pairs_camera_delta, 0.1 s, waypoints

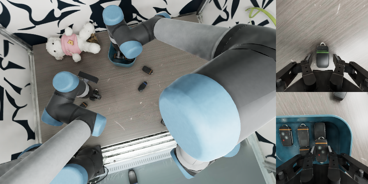R -93 -225 750, 0 20 98, -15 97 -20, 30. L -259 19 735, 0 20 98, 93 35 -7, 55. Camera 744, 0 -20 -98

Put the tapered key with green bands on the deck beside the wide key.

R: position x=+1 y=+2 z=+4 rotation rx=-0.1 ry=+0.0 rz=+0.0 grip=-30 | L: position x=-1 y=+2 z=+1 rotation rx=-0.3 ry=-0.1 rz=+0.1 grip=-39
